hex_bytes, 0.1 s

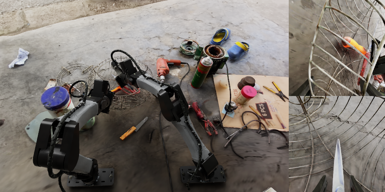R -134 804 681, -50 68 54, 70 -5 72, 36. L -173 771 499, 5 81 59, 29 -57 76, 70. Camera 861, 2 82 57, 100 -2 0

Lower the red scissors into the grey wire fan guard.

8368027A98027E48009848008008008008008009D5
